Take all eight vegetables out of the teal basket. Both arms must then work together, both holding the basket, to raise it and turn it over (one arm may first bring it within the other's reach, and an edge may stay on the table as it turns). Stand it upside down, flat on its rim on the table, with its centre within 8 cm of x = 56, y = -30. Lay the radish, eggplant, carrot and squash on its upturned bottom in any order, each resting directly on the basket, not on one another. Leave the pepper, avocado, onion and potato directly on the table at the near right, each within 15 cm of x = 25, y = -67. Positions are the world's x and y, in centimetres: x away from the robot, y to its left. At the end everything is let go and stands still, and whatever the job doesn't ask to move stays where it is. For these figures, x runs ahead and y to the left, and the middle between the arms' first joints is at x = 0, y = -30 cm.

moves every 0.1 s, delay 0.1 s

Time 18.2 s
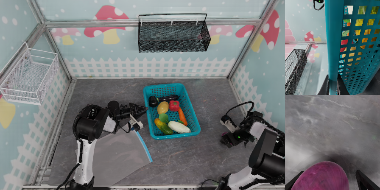C551 R613719349491595531588493547085 L503696381597500523500600499013

R510490509504501495500
R507492506503500496500
R503495502
R501497500
hold
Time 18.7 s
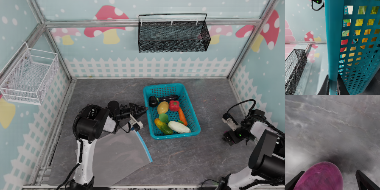C551 R616716352496594534588487546085 L503696381597500523500600499013

hold
R497481498500498501500
R494461497500496501500
R491442495501490500500
R486436491500484501500
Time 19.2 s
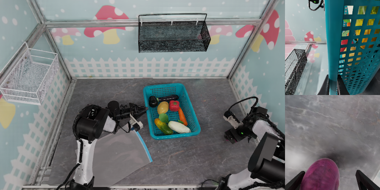C551 R617705354498592538586482548085 L503696381597500523500600499013

R476445488497480503500
R468455488495477505500
R459471493494478505500
R452481499494478505500
R449493505495480505500
